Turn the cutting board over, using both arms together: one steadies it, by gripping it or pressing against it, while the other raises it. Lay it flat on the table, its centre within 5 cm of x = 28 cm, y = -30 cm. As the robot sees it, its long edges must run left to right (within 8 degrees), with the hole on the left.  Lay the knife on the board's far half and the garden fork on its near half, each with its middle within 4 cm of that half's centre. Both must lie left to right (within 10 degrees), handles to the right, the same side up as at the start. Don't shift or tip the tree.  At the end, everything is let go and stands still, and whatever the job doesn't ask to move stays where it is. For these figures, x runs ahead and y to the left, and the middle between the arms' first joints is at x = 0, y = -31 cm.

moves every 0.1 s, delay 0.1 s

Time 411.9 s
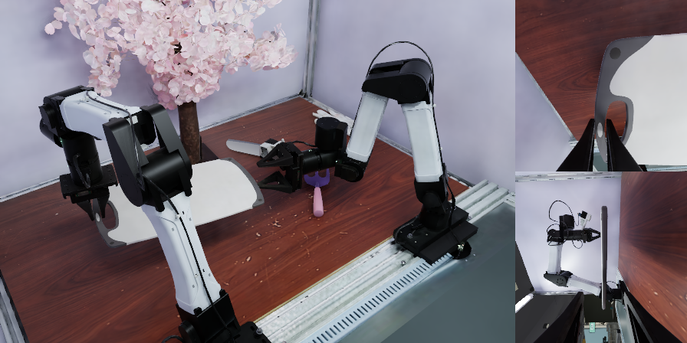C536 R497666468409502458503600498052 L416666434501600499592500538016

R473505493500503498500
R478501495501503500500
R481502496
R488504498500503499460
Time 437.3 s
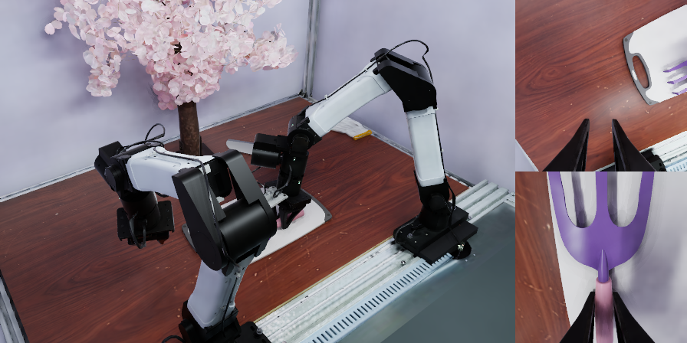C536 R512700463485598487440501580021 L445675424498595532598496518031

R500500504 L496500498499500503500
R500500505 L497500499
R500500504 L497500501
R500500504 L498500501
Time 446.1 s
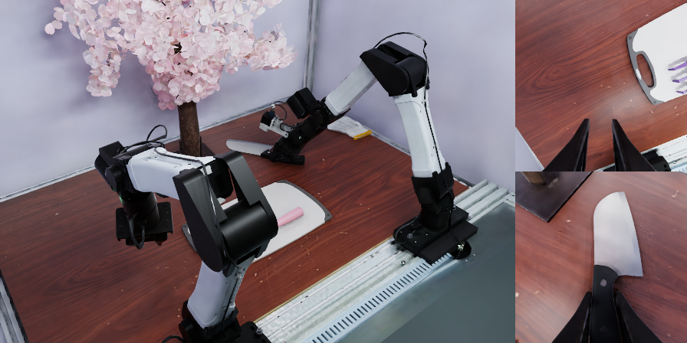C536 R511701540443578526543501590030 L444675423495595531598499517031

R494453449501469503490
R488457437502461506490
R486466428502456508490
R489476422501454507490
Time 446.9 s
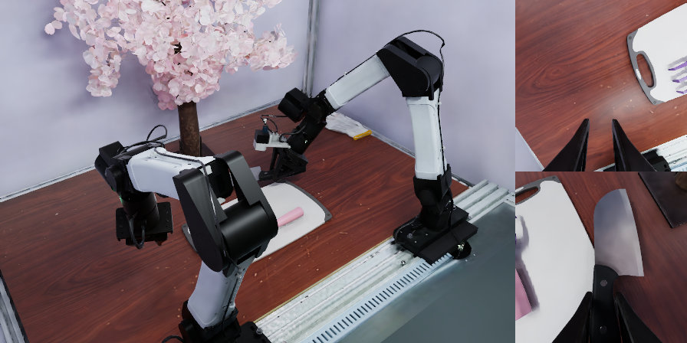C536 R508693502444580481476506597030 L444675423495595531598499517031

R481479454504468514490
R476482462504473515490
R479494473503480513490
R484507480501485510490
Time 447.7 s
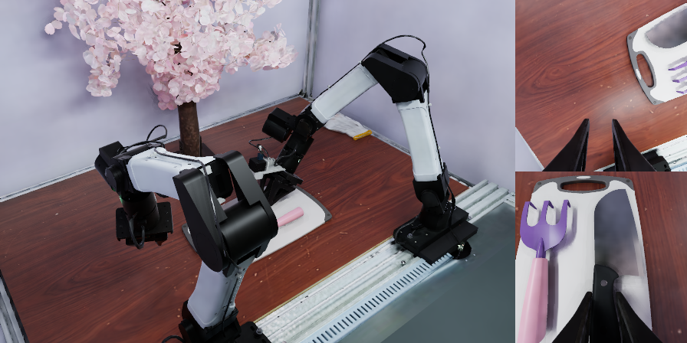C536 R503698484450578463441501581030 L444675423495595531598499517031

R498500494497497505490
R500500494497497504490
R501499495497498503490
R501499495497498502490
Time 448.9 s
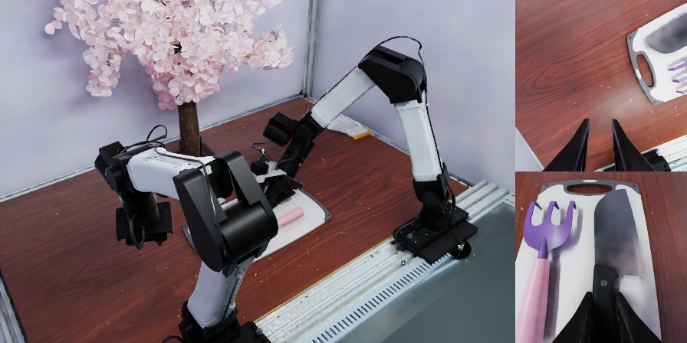C536 R502699482448575459439501579030 L444675423495595531598499517031

hold
R501499500500500499522
R501498500500500499522
R501497500500500499520
R500497502
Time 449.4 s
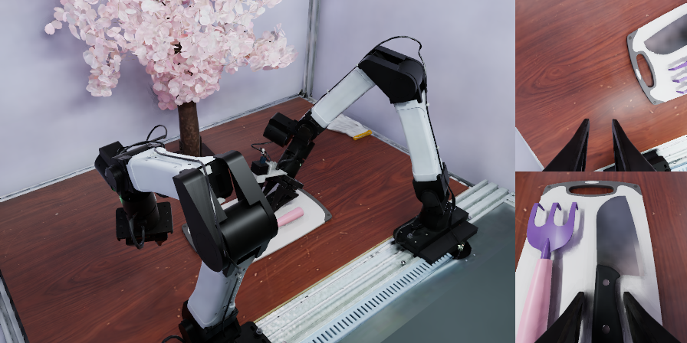C536 R502699481448575458438502579051 L444675423495595531598499517031

R502488505
R505479508
R515466510500500499500
R522454514500499499500
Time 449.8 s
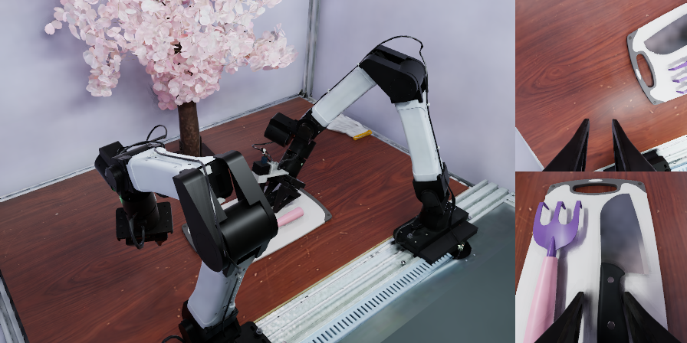C536 R505698481451575457438505578051 L444675423495595531598499517031

R528450518500498500500
R534453517500496500500
R533464517500496500500
R531471518500497500500
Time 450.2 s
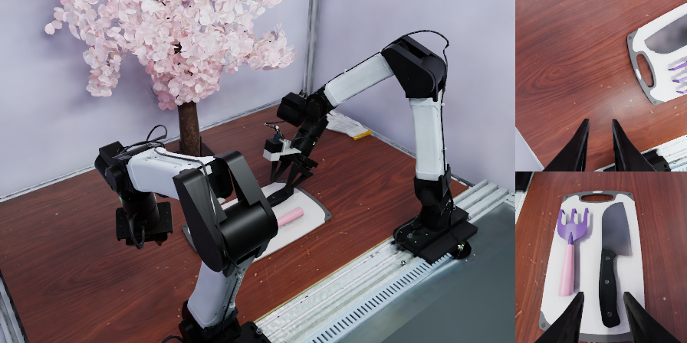C536 R513686487451575456438505579051 L444675423495595531598499517031

R520475521502499502500
R513476523504501505500
R505479516505500505500
R500483510504499504500
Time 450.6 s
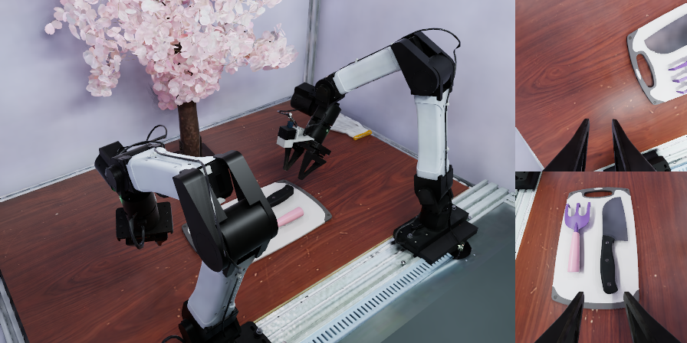C536 R520682493450575456439506579051 L444675423495595531598499517031

R497486505504499503500
R496487504503499503500
R497488504503499503500
R497489504503500503500
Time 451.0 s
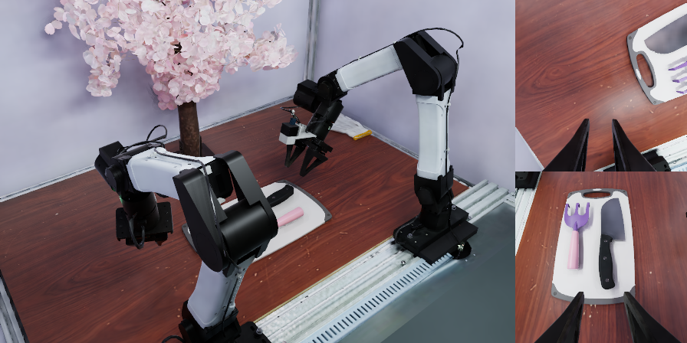C536 R521680495450575457439504579051 L444675423495595531598499517031

R497489503503500502500
R497492502
R498496502
hold
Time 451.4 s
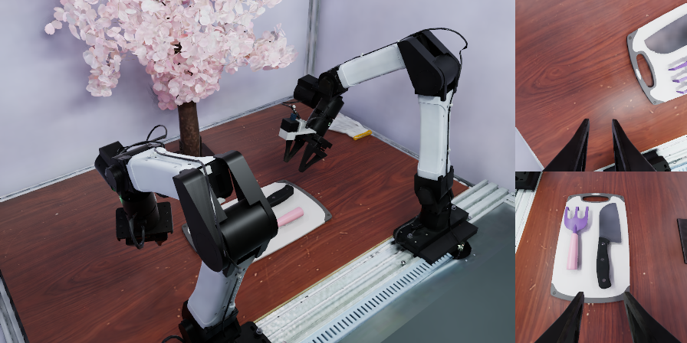C536 R520677495448575459439501579051 L444675423495595531598499517031

R501502500
R501502500
R501502500
R501502501
R501502501
R501502500
R501502500
R501502500
R501502501
R501502501
R501502500
R501502500
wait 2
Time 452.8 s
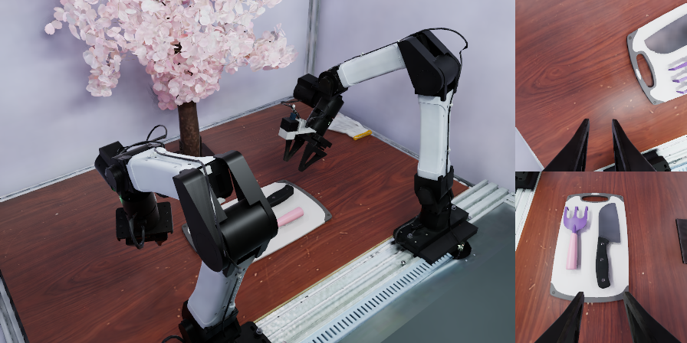C536 R520677496448575459439500579051 L444675423495595531598499517031

hold
hold
hold
hold
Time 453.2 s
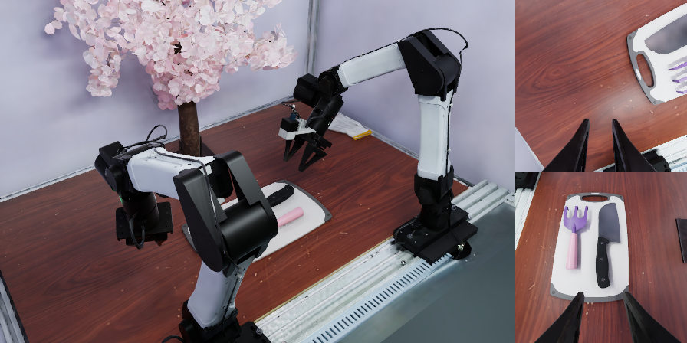C536 R520677496448575459439500579051 L444675423495595531598499517031

hold
hold
hold
hold
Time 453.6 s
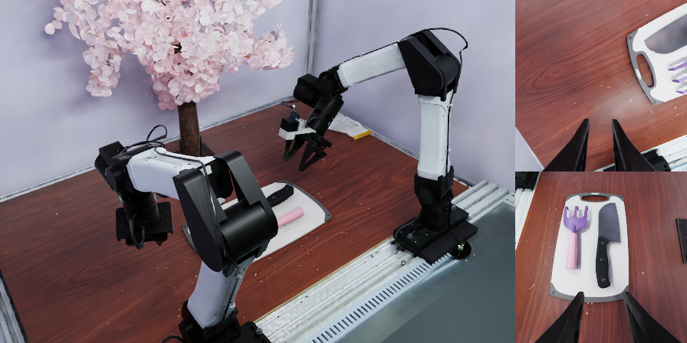C536 R520677496448575459439500579051 L444675423495595531598499517031

done
